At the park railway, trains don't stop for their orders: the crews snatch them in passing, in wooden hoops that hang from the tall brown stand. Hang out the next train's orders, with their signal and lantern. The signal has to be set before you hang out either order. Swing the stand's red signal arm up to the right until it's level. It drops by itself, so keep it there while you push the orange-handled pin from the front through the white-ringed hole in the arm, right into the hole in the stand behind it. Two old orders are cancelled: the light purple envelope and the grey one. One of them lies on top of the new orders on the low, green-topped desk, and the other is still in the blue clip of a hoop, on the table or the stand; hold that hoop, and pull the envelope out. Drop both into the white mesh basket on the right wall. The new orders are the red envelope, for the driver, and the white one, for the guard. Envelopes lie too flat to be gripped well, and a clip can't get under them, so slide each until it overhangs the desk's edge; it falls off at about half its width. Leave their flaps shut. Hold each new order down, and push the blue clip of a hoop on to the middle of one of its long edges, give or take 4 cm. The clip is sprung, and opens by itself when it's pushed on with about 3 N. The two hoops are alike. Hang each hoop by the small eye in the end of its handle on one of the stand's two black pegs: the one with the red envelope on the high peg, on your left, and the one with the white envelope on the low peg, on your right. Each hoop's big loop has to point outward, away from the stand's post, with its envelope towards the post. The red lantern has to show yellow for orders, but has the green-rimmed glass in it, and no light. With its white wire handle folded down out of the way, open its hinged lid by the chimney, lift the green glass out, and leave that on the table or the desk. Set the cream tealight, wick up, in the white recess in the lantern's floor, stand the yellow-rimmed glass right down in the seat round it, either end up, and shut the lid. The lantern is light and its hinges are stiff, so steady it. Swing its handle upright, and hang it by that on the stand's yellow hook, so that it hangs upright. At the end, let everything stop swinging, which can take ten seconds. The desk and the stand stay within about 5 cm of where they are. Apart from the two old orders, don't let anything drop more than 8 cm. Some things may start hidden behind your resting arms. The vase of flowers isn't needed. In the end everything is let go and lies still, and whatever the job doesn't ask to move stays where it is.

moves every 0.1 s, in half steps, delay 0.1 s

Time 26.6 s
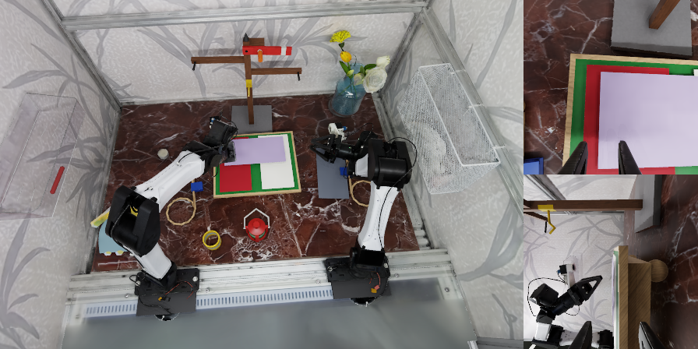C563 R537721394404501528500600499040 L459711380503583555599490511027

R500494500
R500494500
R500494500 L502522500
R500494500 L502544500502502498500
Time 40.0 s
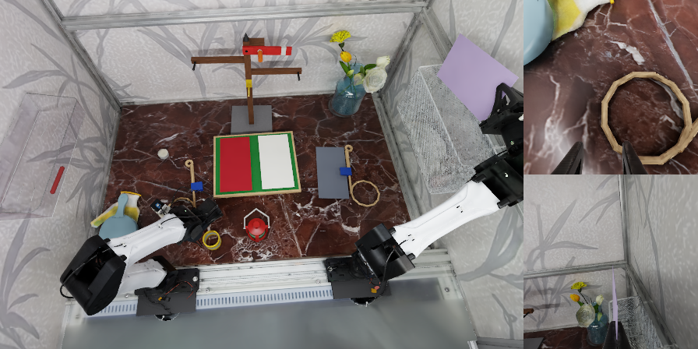C563 R618612358501491600600510499001 L418731322450579535556498583034

R509548493508518478500
R499542492507510482500
R493534491507506486500
R491512491507504488500
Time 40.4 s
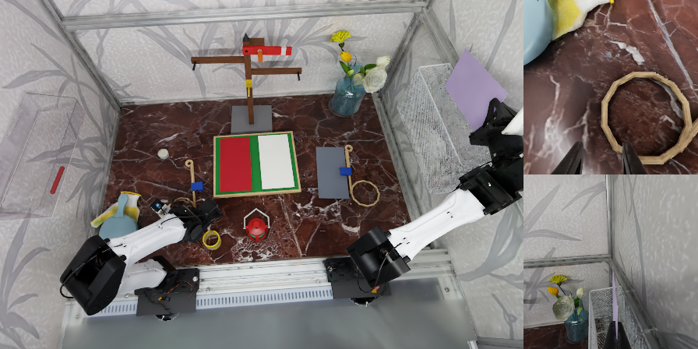C563 R621624359509491599600503491001 L418731322450579535556498583034

R489506491507502490500
R487506491507502492500
R487514491504500494500
R487512491504500494500
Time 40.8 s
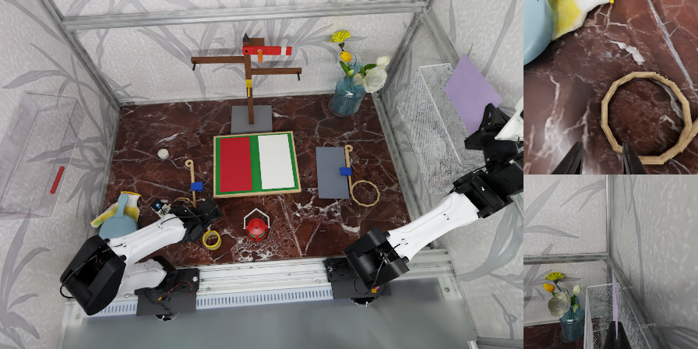C563 R621627358510489599600500490001 L418731322450579535556498583034

R489510491504500494500
R487510491
R487510491
R487508491
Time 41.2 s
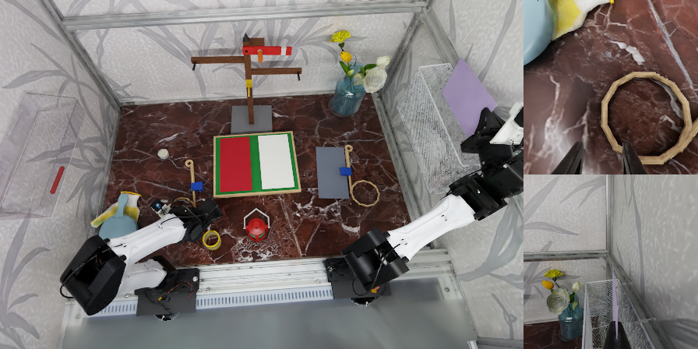C563 R621631358510489599600500490001 L418731322450579535556498583034

R487502491
R487498491
R487494491
R487494491
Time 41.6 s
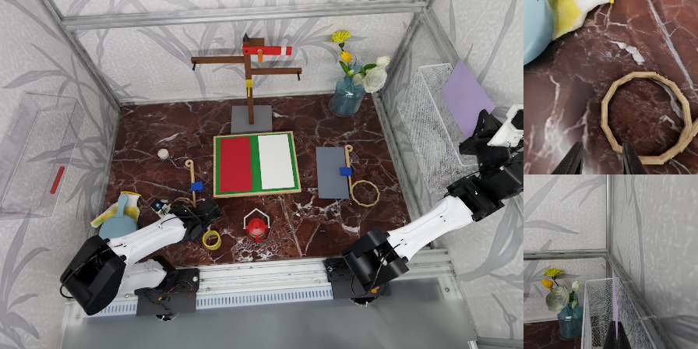C563 R621632358510489599600499490001 L418731322450579535556498583034

R487496491
R489496491
R490496493
R494496496
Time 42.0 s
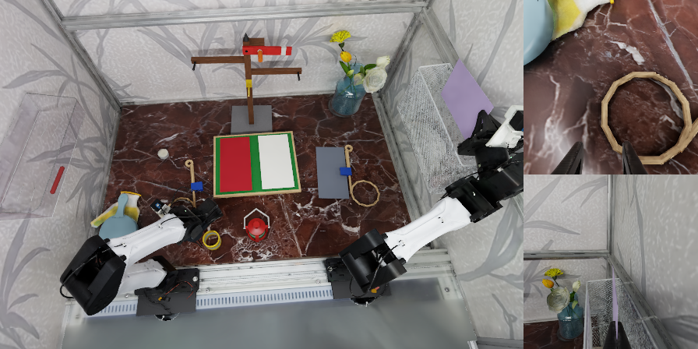C563 R620631358510488599599498490001 L418731322450579535556498583034

hold
hold
hold
hold
R500502500500500502540
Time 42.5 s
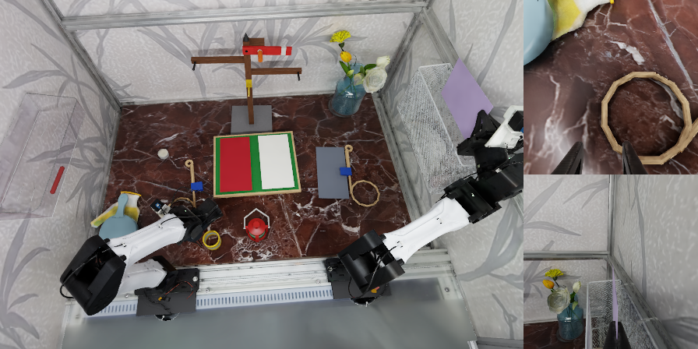C563 R620631358509487599599497490001 L418731322450579535556498583034

R500502500500500502540
R500502500500500502525
hold
hold
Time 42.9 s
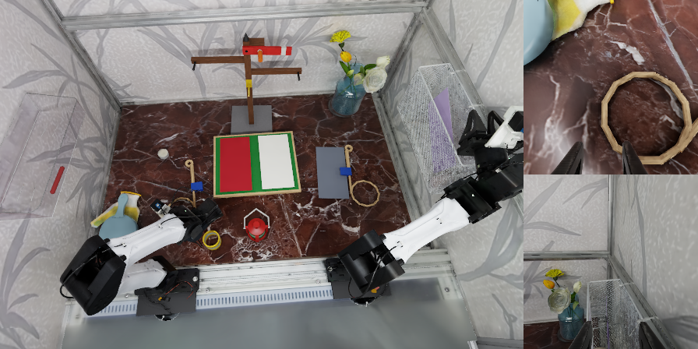C563 R620631358509487599599498490040 L418731322450579535556498583034

hold
hold
hold
hold
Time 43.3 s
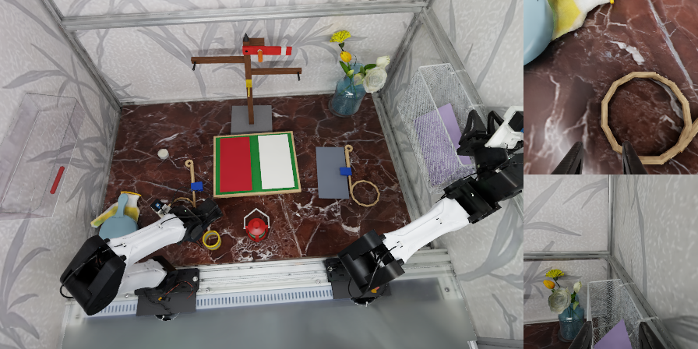C563 R620631357509487599600498490040 L418731322450579535556498583034

R500496494
R499494486
R495492480
R494490476
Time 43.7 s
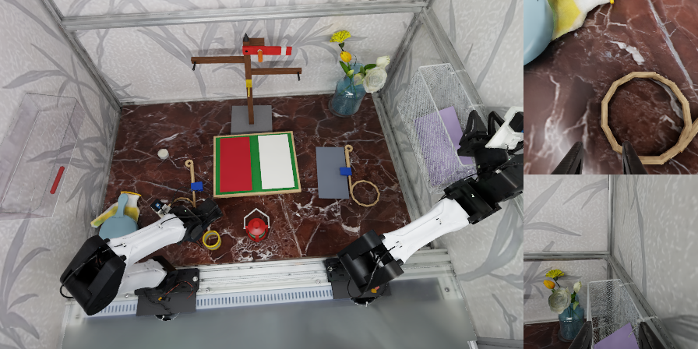C563 R620631356510487599599498490040 L418731322450579535556498583034

R493492479
R493494483
R495494486
R495494484
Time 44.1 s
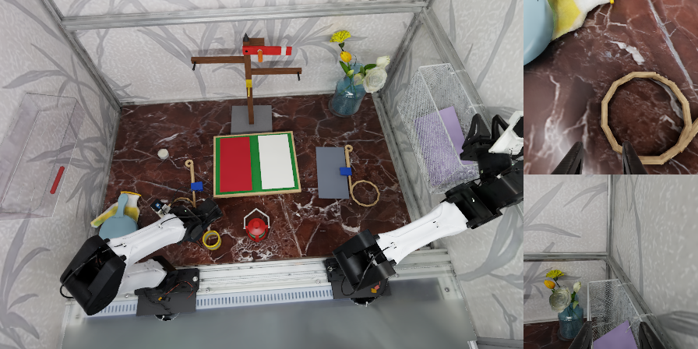C563 R619629353510486599599498489040 L418731322450579535556498583034

R493492483
R493492489
R492494495
R496496500
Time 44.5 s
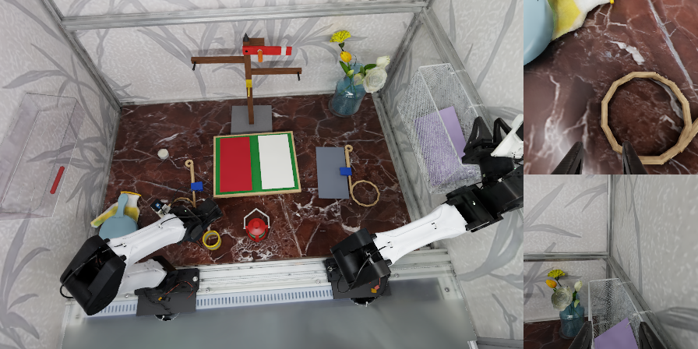C563 R619629351510487599599498490040 L418731322450579535556498583034

R498496500
R498496500
R500496498
R500496500
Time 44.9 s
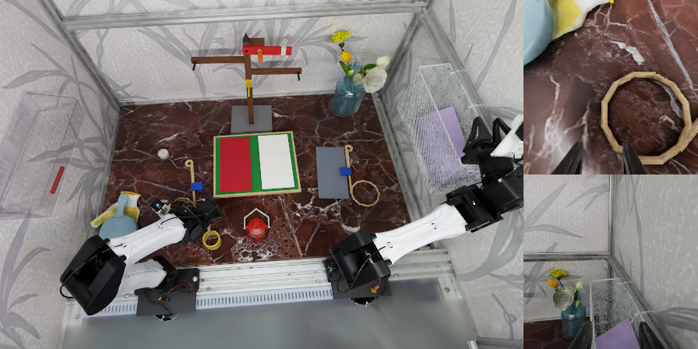C563 R619629351509487599600498490040 L418731322450579535556498583034

R500496500
R500496500
hold
hold
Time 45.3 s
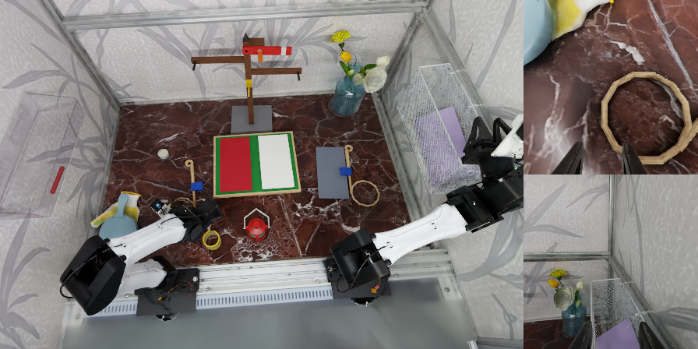C563 R618629350509487599600498490040 L418731322450579535556498583034

hold
hold
L487516507
L477528514502500502500
L475532514
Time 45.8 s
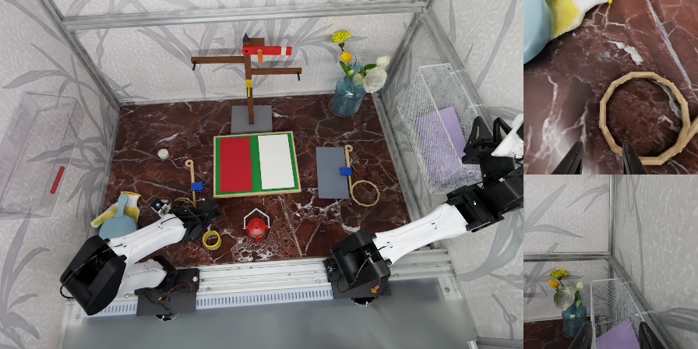C563 R618629350509487599600498491040 L418732322450579536555498583034

L479530517
L485526521502504504500
L483524517502504504500
L485520515502504504500
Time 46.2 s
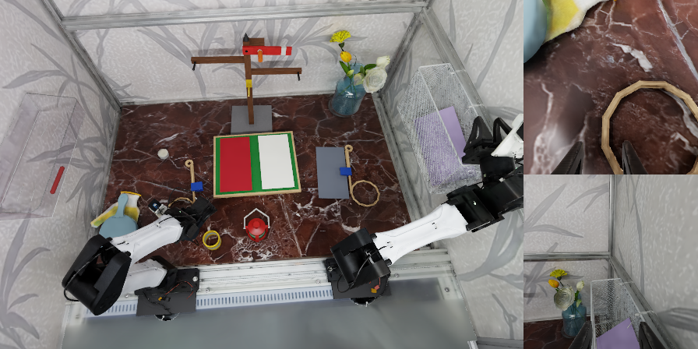C563 R618629350509487599600498491040 L414737324449579535555498584034

L487516513504504504500
L489516511
L489518507
L489518507
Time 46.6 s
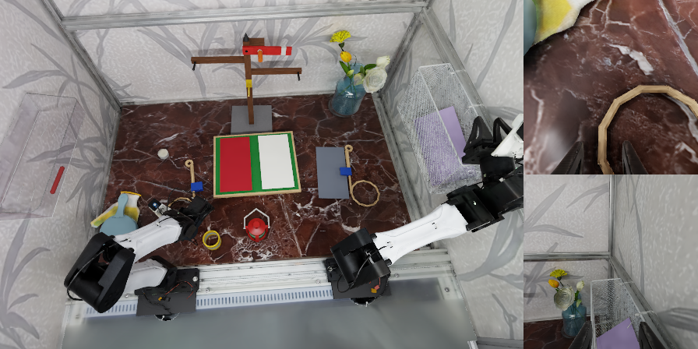C563 R618629350509487599600498491040 L413739326450579536556497583034

L490514505
L492508505
L492504503
L492504499
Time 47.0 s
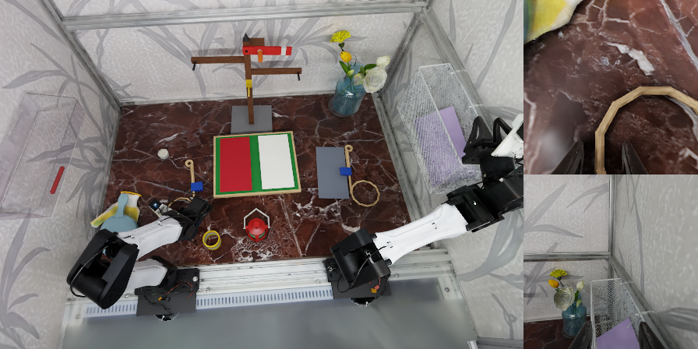C563 R618629350509487599600498491040 L413741327450578537557497582034

L490504497
L490504495
L492504495
L494504496
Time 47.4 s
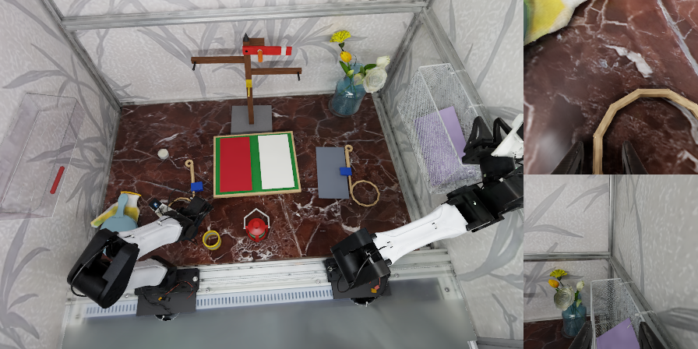C563 R619629350509487599600498491040 L412741327449577538557497582034

L496504496
L498502496
L498502496
L500502496
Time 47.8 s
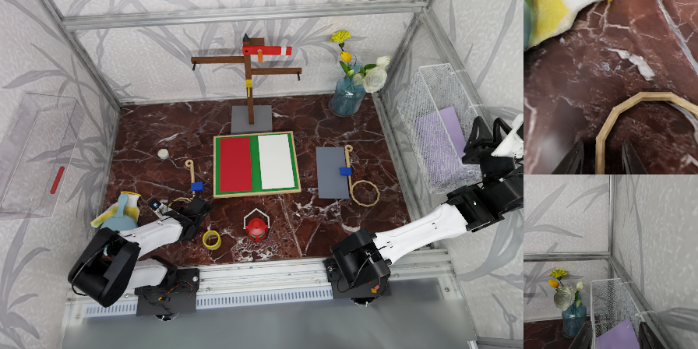C563 R619629350509487599600498491040 L412741327448577538556497583034

L500502496
L502502496
L502502496
L502502496
L502502496
L502502496
L502502496
L502502498498500498466
L502502498498500498466
L504502502500500496487
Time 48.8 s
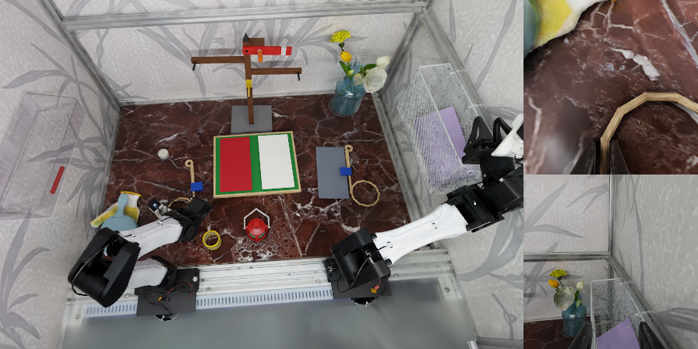C563 R619629350509487599600498491040 L411741326447577537556499583010

L506502504500500496495
L506500504502500496495
L504500504502500496495
L504502504
L504502504
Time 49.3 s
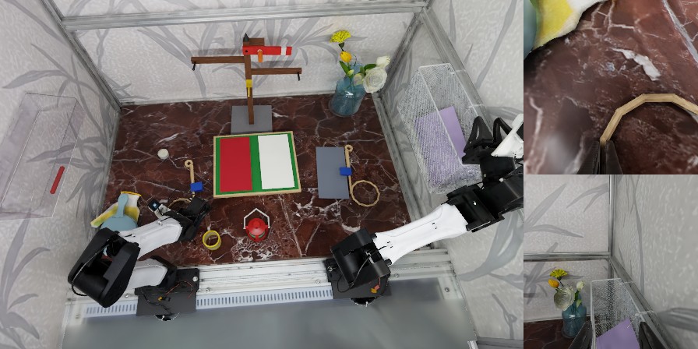C563 R619629350509487599600498491040 L411741326447577537556499583006

R480506503489496511494 L504472504
R460514505480492523494 L504440504
R462514503481492521500 L504442504
R452530505478490527500 L503424508506506496495
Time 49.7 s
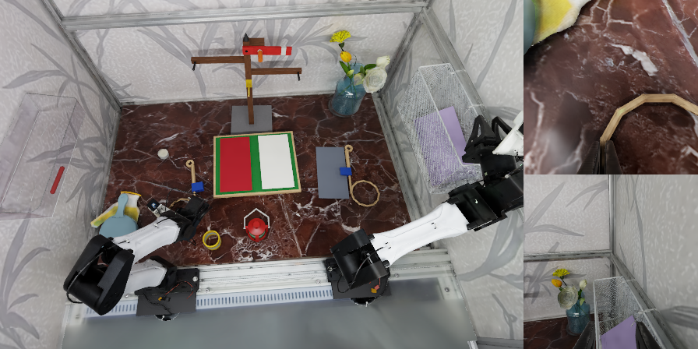C563 R616627350509491599600503491035 L413738326452580537556496582006

R449540506474488532500 L504418504507510490495
R455538507476490528500 L502426504507510490495
R452536505474490530500 L507416511511512487495
R452544505472488534500 L511416509509516483495
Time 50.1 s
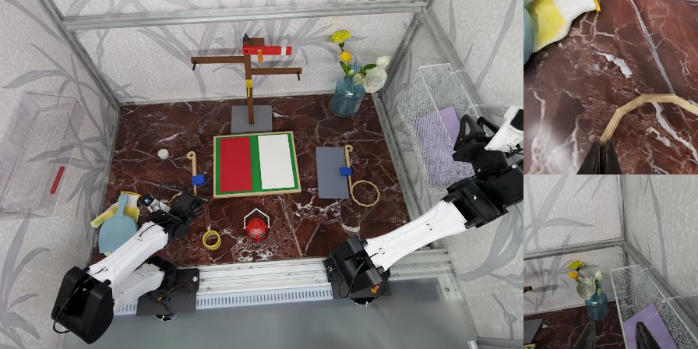C563 R609628351504501600599514496035 L415729326462582542559486580006

R460540505476490528500 L509426509509514485495
R456542505474490530500 L515416513513516481495
R450544505470490534500 L521414512512520477495
R456534503476490528500 L517426511511516483495
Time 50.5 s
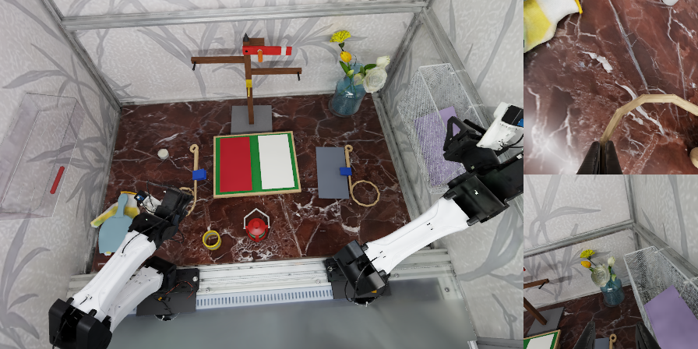C563 R603631352499513599596527498035 L417719326477585547562475575007

R452538501474490530500 L525422516514518477495
R448542500470490534500 L535418516516520473495
R456532501476490526500 L527426518515514479495
R452532501474490528500 L539424521520516475495
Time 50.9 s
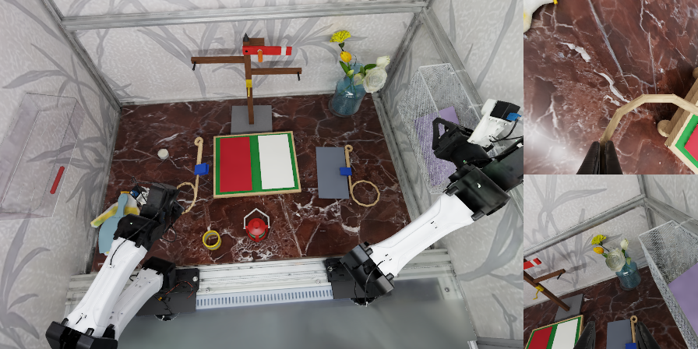C563 R595634352491523597591541499035 L422709327494585552563463568007

R448536500472490532500 L549424521520518471495
R454528501476490526500 L537432521520514475495
R452530499476490530500 L546426527522514473495
R450532499472490534500 L556426530522516469495
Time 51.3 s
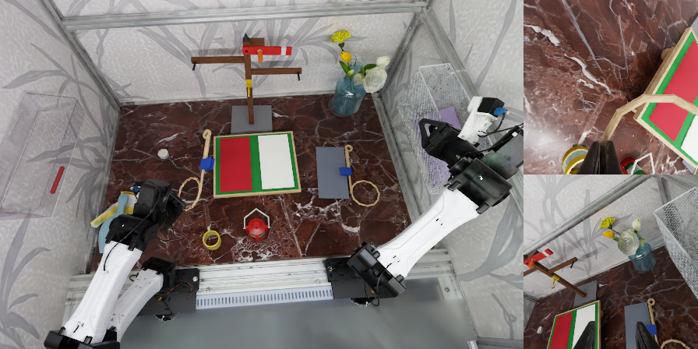C563 R589637353482532593586552499035 L428703328512583555562451561007

R454526499476492528500 L550430532524512474495
R452524499476492530500 L557424538526512470495
R448526496474492532500 L569420541529512464495
R454522499478492529500 L561422540528510468495
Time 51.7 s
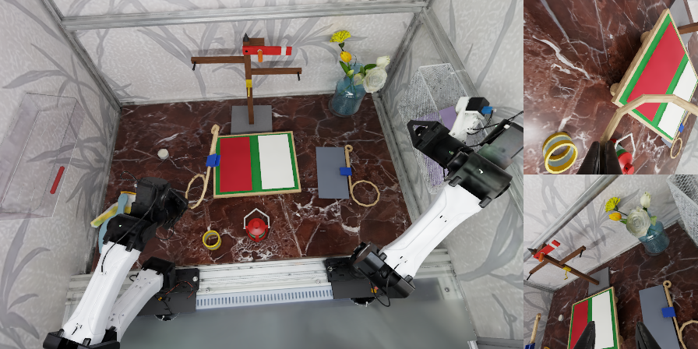C563 R582639353473539588578563496035 L436699329527579555559441555007

R454522499476490530500 L567418545528510466495
R452524499474490532500 L573414547531510462495
R456520499476490528500 L565418545528508466495
R452520499476490528500 L571416547531508462495
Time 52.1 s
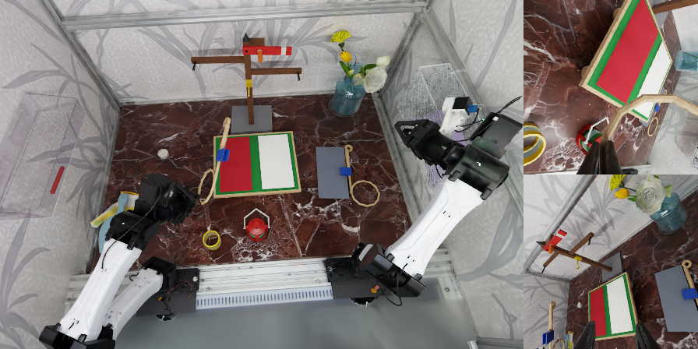C563 R575642354463544582569572493035 L446694331543571555554430548007

R450520499474490530500 L577416547531508460495
R452518497478490529500 L571422545531508464495
R454518499476492528500 L575428543529508462495
R450518499476490530500 L579428544529508460495
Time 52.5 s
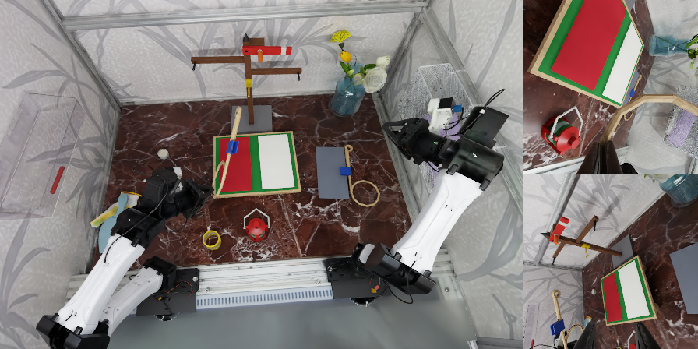C563 R568644354453547575559579487035 L456689334558560555544420540007

R452518499476490530500 L575430541527508462495
R452520499474490532500 L579424544529508458495
R448522498474488534500 L583420544531508456495
R448520498476488532500 L579420540531506458495
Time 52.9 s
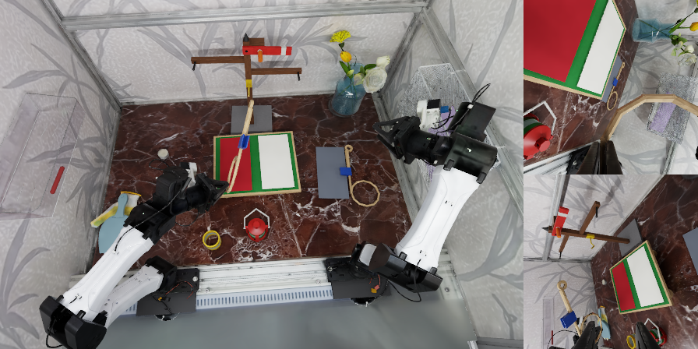C563 R562645354445548568550584481035 L468688337570550552535413535007

R448520498476488534500 L583418540531506456495
R450518501476488534500 L585418542531506454495
R450516503478486535500 L583422542531506456495
R450514505478486533500 L587424540531506456495
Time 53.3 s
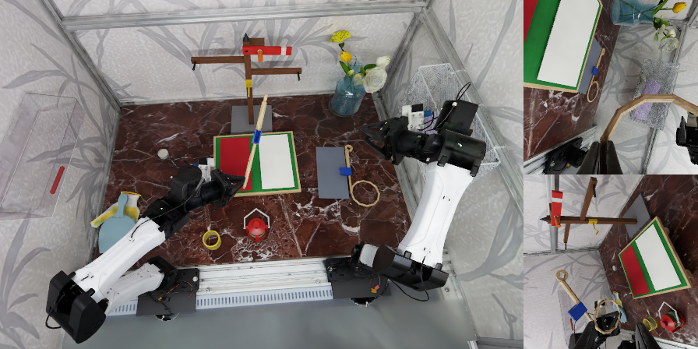C563 R555648354435548560539588472035 L481686341580537548524408530007

R452512505480486533500 L589420540531506454495
R450512505480486533500 L594420539531506452495
R462508503486490525500 L564422531529502460495
R462508503486490525500 L562418528529500458495
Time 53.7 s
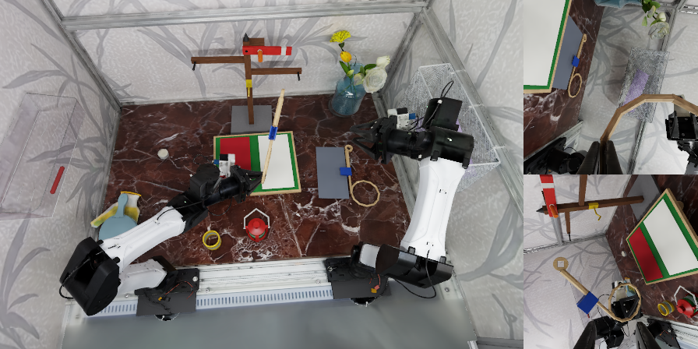C563 R549649355427545551529589464035 L495688345586525544514404526007

R462508503484490527500 L568414531531500456495
R454510501482488529500 L586424534529504456495
R462506499486488525500 L568424531527500462495
R462504499486488525500 L568406533529500456495
